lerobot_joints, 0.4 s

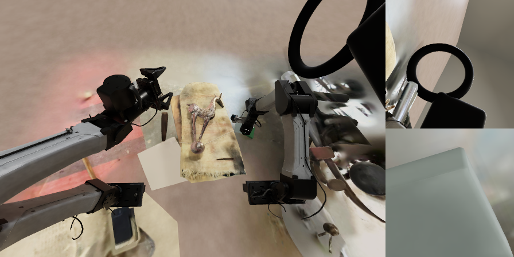R joints -4 163 86 -19 9 -61, 361 -358 18, -11 -15 -98, 85 -53 -2, 74. L joints -27 80 36 29 7 -107, 372 99 475, 80 -54 -26, 38 12 91, 94. Camera 53 12 857, 35 -1 -93, -2 -100 0
{"right_j1.pos": -3.7, "right_j2.pos": 162.9, "right_j3.pos": 86.4, "right_j4.pos": -19.5, "right_j5.pos": 9.0, "right_j6.pos": -61.3, "right_grip.pos": 78, "left_j1.pos": -26.7, "left_j2.pos": 80.4, "left_j3.pos": 36.4, "left_j4.pos": 28.7, "left_j5.pos": 7.3, "left_j6.pos": -107.1, "left_grip.pos": 100}

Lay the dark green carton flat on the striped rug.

{"right_j1.pos": -3.8, "right_j2.pos": 158.9, "right_j3.pos": 83.6, "right_j4.pos": -19.7, "right_j5.pos": 9.0, "right_j6.pos": -61.4, "right_grip.pos": 72, "left_j1.pos": -26.7, "left_j2.pos": 80.4, "left_j3.pos": 36.4, "left_j4.pos": 28.7, "left_j5.pos": 7.3, "left_j6.pos": -107.1, "left_grip.pos": 100}
